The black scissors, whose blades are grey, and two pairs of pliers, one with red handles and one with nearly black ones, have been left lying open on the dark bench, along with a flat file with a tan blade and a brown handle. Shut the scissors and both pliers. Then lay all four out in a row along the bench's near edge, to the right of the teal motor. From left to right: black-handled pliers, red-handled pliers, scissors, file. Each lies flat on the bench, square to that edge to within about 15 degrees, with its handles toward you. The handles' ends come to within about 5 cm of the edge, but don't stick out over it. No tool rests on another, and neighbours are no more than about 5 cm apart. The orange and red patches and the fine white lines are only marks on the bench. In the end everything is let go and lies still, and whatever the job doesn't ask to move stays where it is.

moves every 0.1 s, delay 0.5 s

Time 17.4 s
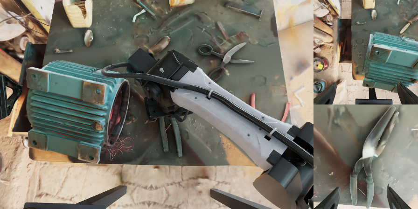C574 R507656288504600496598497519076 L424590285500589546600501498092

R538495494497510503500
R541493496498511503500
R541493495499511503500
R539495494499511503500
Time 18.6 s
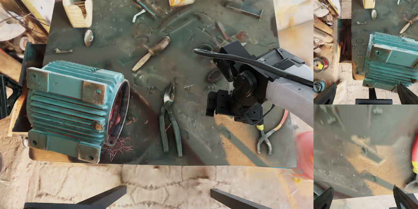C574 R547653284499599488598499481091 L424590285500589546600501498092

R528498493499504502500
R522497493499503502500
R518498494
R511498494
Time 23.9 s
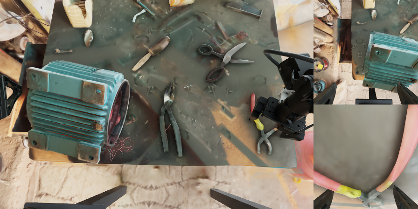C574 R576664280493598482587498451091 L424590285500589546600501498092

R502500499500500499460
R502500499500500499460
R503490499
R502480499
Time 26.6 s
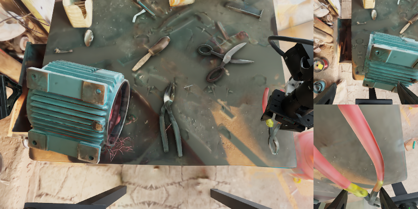C574 R572649281497599484592496461047 L424590285500589546600501498092

R478508501500462495490
R491509501495448498490
R499509502491436500490
R501509503490429502490
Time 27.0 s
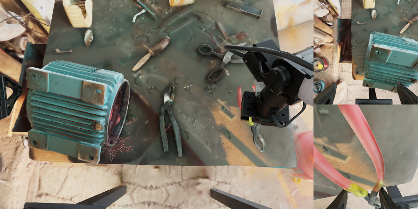C574 R558650282509599488599490487047 L424590285500589546600501498092

R501509502488425503490
R500509501488423503490
R499509500487422503490
R499509500487421503490
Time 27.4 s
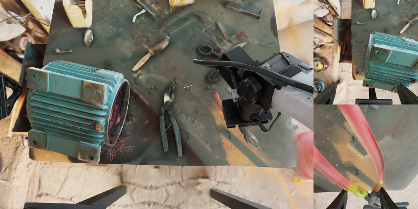C574 R552649281514599492597488521047 L424590285500589546600501498092

R499509500487421504490
R498509500486421504490
R498509500486422504490
R498509500486422504490
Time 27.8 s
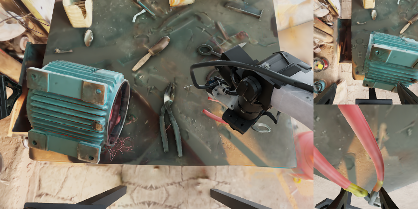C574 R553649282515599493553498585047 L424590285500589546600501498092

R484509500492435501490
R471509501498449498490
R459510502502460498490
R457510503504467499490
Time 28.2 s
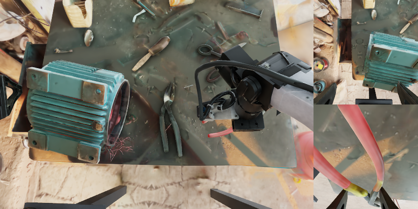C574 R554649282515599494491507599047 L424590285500589546600501498092

R460510503505471499490
R461510503506472500490
R473510502503480499490
R480517501502480500490
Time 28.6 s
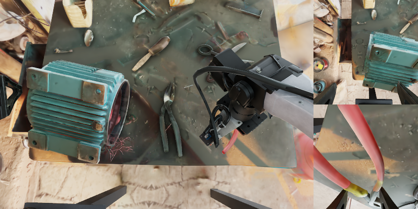C574 R548649283515599499435511575047 L424590285500589546600501498092

R484524501502479501490
R490524498501483500490
R500529488497488496490
R501529489496492496490
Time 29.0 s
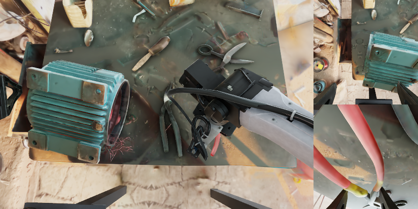C574 R533649284510599511414503552047 L424590285500589546600501498092

R501529490497495497490
R502530490496496497490
R503529488495497496490
R502528489495497496490
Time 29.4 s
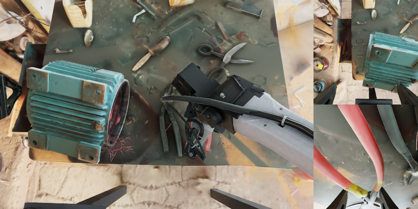C574 R529652287504598518409497540047 L424590285500589546600501498092

R502527489496497496490
R502528489496497496490
R503528488495497496490
R503526489496497496490
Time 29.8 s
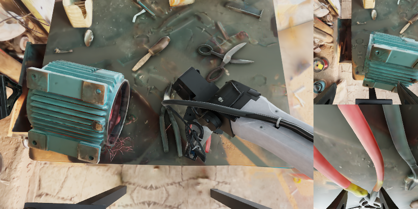C574 R529655287503598519407496538047 L424590285500589546600501498092

R503522489496497496490
R503520489496497497490
R503519489496497497490
R503519489496497496490
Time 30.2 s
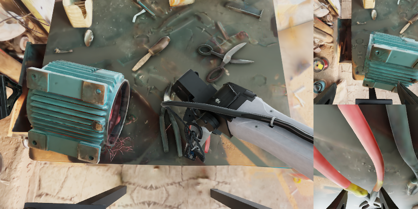C574 R529658287504598518407496537047 L424590285500589546600501498092

R503518489496498496490
R502515490496498497490
R501510494498499498490
R500504498
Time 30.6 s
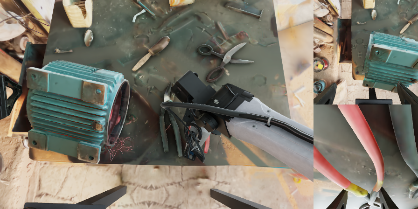C574 R529659287504598518407497537047 L424590285500589546600501498092

R500502498
R501502498
R501502498
R501502498
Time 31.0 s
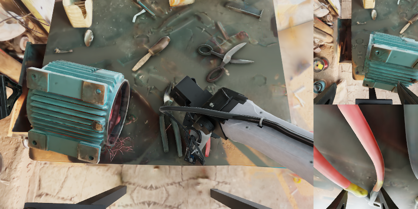C574 R529663284506599516407500536047 L424590285500589546600501498092

R501502498
R501502499
R501502499
R501502499
R501502499
R501502499
R501502499499500500528
R501502499499500500528
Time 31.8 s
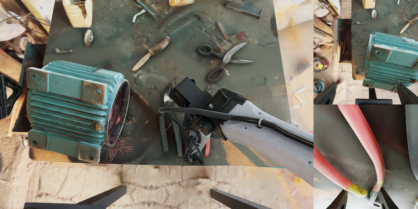C574 R529663284506598516406500535047 L424590285500589546600501498092

R501501499499500500523
hold
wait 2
R495483506
R491467511
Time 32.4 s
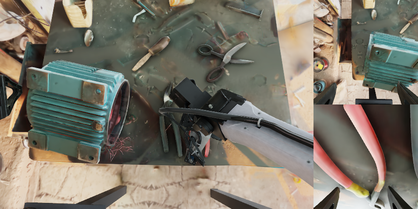C574 R530664284507599516406501535073 L424590285500589546600501498092

R488454513502500502500
R488450513505500504500
R494462510506507507500
R495469512509515510500
R494473518511521512518
R495476523511525513518
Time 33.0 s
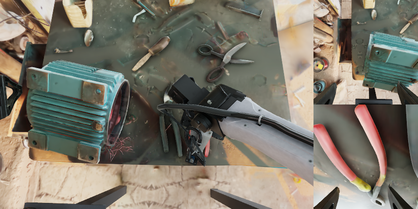C574 R530660284510599512406505535073 L424590285500589546600501498092

R494480527510527514509
R492481530509528514500
R489482532509528515500
R486483534509528516500
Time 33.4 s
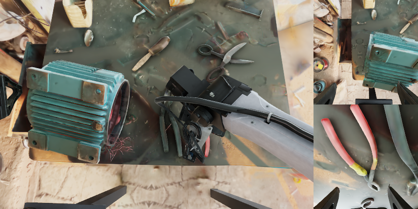C574 R529653285508599514408502539078 L424590285500589546600501498092

R486488533507528515500
R486491532506528514500
R484491534506528515500
R483489534506528516500
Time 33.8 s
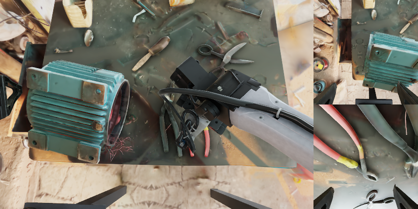C574 R527651293502598521422488561091 L424590285500589546600501498092

R483488534505527517500
R482488534505527517500
R481488534505527517500
R480489534504527517500
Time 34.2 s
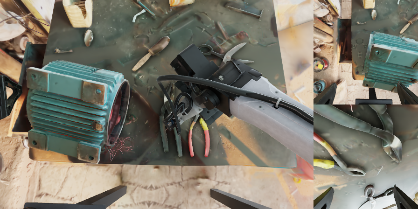C574 R524651300497597526438478575091 L424590285500589546600501498092

R480488534504527518500
R480488535504528519500
R479487534504527519500
R478487534503527519500
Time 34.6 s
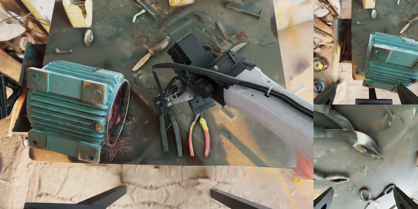C574 R519651309491594532464467587091 L424590285500589546600501498092

R477487534502527519500
R478487533502525519500
R485487525502520516500
R487487522502517514500
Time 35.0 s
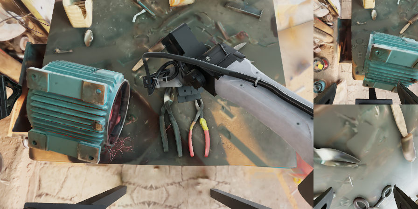C574 R512651318486592537490462592091 L424590285500589546600501498092

R487486522502516513500
R487486522502515512500
R489487519502513511500
R491488516502511510500
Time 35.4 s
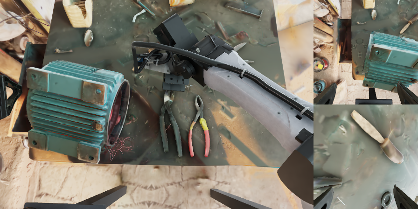C574 R507652325482590540512462592091 L424590285500589546600501498092

R494488512502509508500
R493487513502510509500
R492486515502512511500
R490486516502514513500
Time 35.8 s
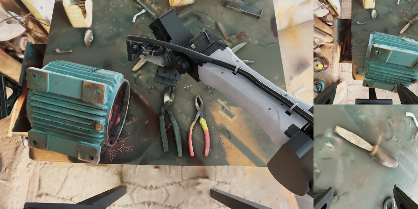C574 R503651329480588543527463589091 L424590285500589546600501498092

R491487515502513513500
R494487512502510510500
R496487510502507507500
R497488509502505506500
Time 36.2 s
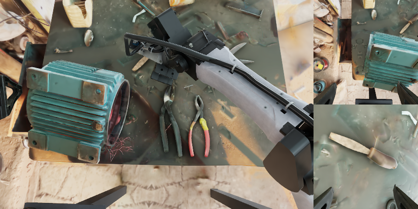C574 R501652331479588544534465587091 L424590285500589546600501498092

R497487509503504505500
R497488509503504505500
R498489508502503504500
R499491506502502503500
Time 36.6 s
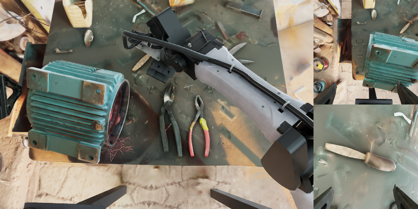C574 R500652332477586545544468584091 L424590285500589546600501498092

R500495503
hold
hold
hold
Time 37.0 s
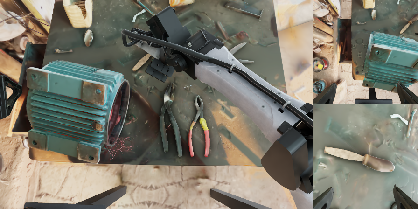C574 R499650334475585547548468582091 L424590285500589546600501498092

hold
hold
R501501498
R501501498
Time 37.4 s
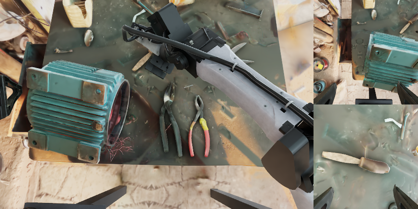C574 R499649335474583549549468581091 L424590285500589546600501498092

hold
R500498499
R500498499
R500497500
R500497500
R500496500
R500496500
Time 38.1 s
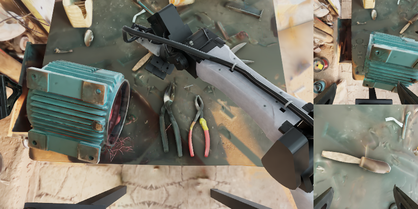C574 R499649335474584548549468581091 L424590285500589546600501498092

R497506509501500501500
R494516517501500503500
R491521521
R493530520
R495530514
R495524511
R496514509
R498510507
